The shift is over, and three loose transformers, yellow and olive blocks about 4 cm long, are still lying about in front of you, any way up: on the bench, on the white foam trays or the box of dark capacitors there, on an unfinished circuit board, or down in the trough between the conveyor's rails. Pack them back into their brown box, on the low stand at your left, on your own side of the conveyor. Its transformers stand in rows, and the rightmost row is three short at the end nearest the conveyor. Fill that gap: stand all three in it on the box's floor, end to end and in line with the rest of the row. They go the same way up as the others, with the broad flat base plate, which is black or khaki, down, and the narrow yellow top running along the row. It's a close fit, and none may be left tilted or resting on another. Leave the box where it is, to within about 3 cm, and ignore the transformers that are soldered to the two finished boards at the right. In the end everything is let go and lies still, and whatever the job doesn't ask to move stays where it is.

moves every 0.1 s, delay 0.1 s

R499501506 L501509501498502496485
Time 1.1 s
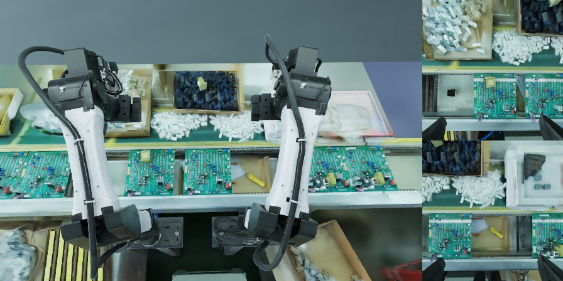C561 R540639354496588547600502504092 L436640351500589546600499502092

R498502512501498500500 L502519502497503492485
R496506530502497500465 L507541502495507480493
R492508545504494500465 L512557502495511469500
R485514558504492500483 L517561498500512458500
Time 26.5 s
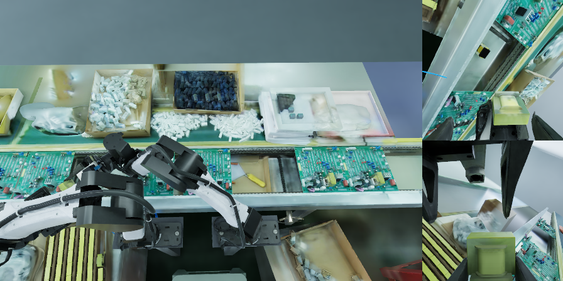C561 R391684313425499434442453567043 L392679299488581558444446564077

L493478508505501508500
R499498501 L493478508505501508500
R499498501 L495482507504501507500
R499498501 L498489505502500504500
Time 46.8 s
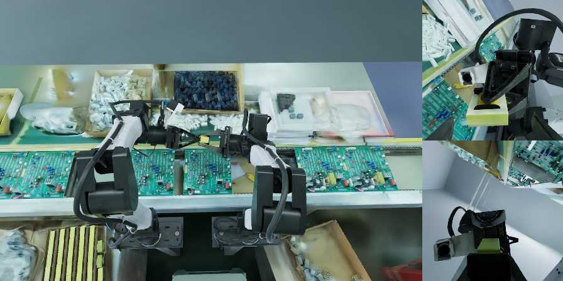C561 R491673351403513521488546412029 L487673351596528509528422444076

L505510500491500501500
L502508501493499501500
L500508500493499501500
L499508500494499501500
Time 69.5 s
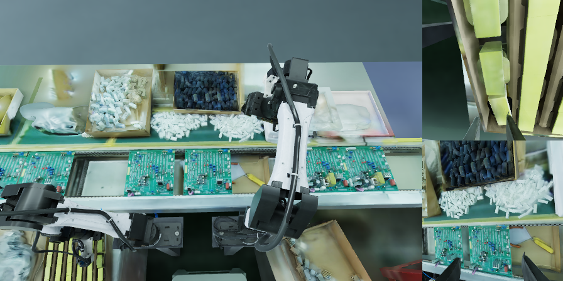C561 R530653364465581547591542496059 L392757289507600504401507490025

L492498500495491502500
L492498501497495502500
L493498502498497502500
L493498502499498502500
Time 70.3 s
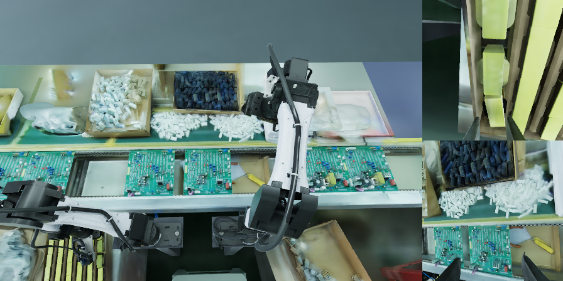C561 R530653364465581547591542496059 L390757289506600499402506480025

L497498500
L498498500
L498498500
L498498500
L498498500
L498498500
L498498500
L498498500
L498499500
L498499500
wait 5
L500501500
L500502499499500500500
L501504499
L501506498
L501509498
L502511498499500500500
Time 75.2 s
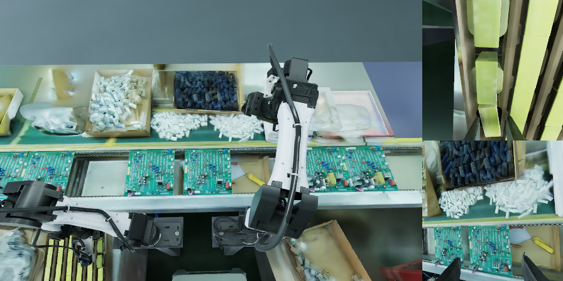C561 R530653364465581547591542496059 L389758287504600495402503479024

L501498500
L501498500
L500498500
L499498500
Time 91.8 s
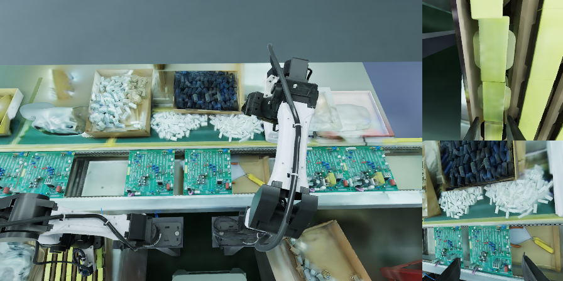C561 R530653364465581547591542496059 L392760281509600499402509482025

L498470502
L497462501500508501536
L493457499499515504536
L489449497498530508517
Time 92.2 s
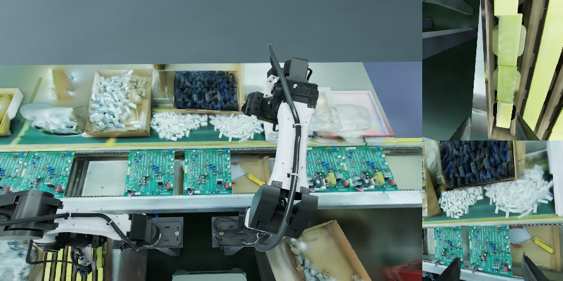C561 R530653364465581547591542496059 L394752282514599502402514484051

L490444495497543510500
L491441493496553510500
L492441491495559510500
L492441490495562511500
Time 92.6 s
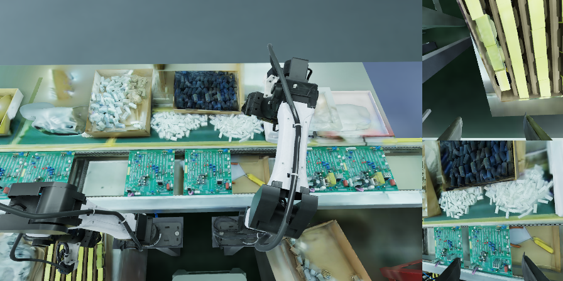C561 R530653364465581547591542496059 L394735282507600499403508521060

L494441490495563510500
L494443493494563510500
L491443496494563511500
L484443506495562512500
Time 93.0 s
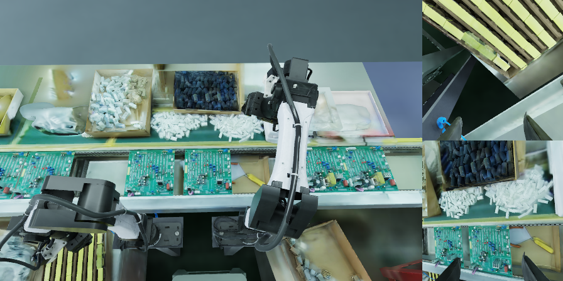C561 R530653364465581547591542496059 L395717281499600497431501572060

L479443515495560513500
L480446528496558514500
L483448537498555513500
L489450550499551513500
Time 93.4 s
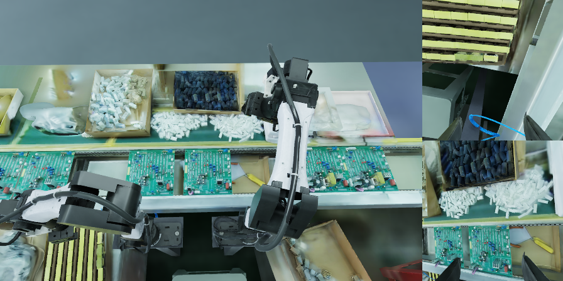C561 R530653364465581547591542496059 L392702287490599499483499599060

L493452559500548513500
L502455562502542512500
L506458559503538512500
L509462548503530511500
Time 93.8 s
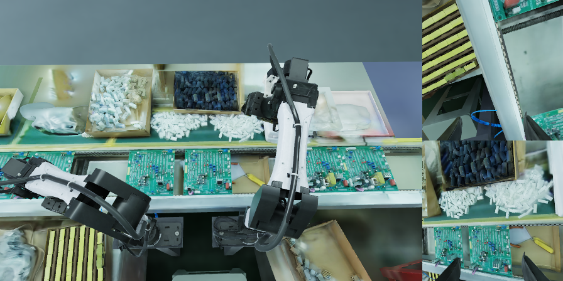C561 R530653364465581547591542496059 L392691306484599506533499594060

L509466539503525510500
L506472526503517509500
L502476518503512508500
L499480509503507507500
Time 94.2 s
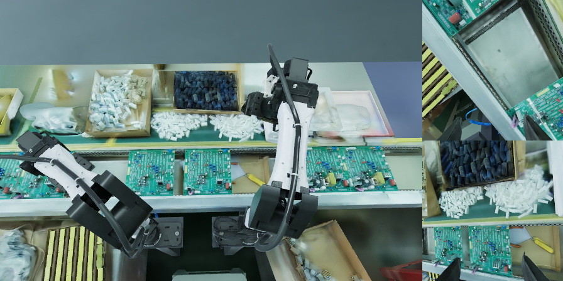C561 R530653364465581547591542496059 L396685319483598512556499583060

L496482505503504507500
L495483503503503506500
L495483503503502506500
L494483503503502506500
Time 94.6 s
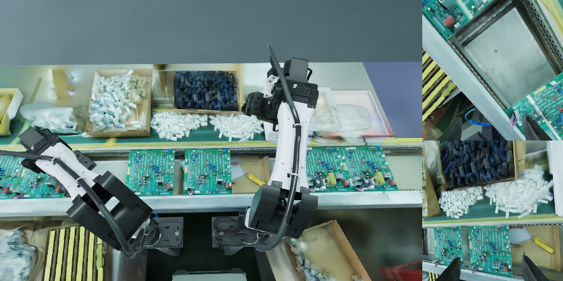C561 R530653364465581547591542496059 L396685320483598513559500581060

L494484502503502506500
L496487501502502505500
L497492500501501503500
L498497500
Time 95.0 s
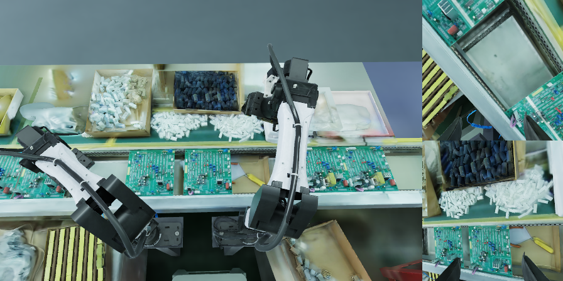C561 R530653364465581547591542496059 L395681321479597516560500580060

hold
hold
hold
hold
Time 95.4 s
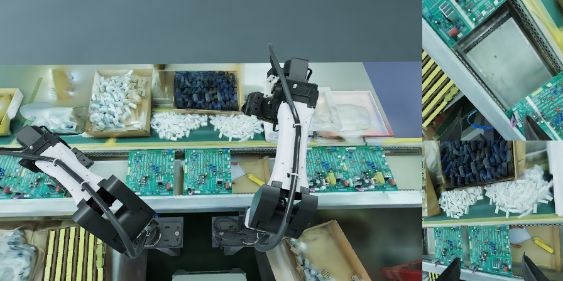C561 R530653364465581547591542496059 L395681321479596516561500580060

hold
hold
hold
hold
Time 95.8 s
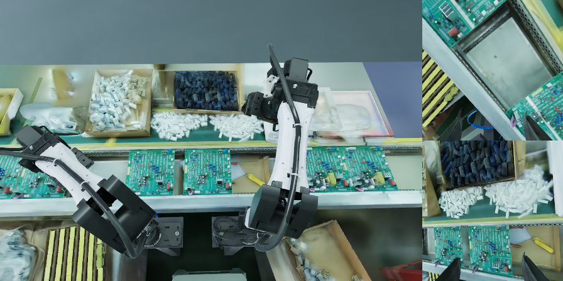C561 R530653364465581547591542496059 L395681321479596516561500580060

hold
hold
hold
hold
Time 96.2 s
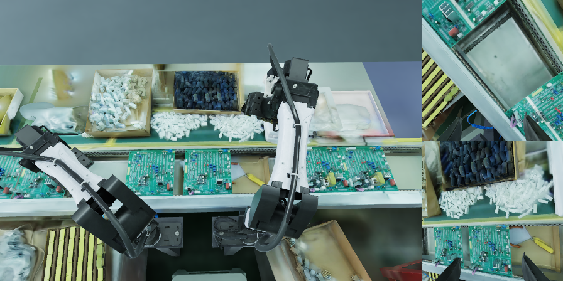C561 R530653364465581547591542496059 L395681321479596516561500580060

done
